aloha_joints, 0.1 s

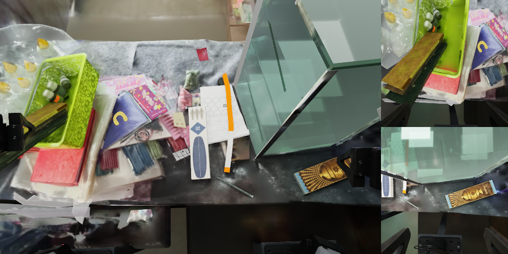R joints -23 63 91 -93 -10 -20, 193 -354 311, 44 2 -90, -1 -100 -3, 92. L joints 13 77 99 -85 6 12, 276 361 316, 46 1 -89, 1 -100 0, 92. Camera 74 -8 773, 40 -1 -92, -3 -100 0
[0.230, 1.350, 1.733, -1.477, 0.112, 0.205, 1.00, -0.398, 1.107, 1.586, -1.619, -0.182, -0.341, 1.00]

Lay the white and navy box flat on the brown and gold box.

[0.230, 1.350, 1.733, -1.477, 0.112, 0.205, 1.00, -0.324, 1.076, 1.549, -1.585, -0.099, -0.199, 0.87]
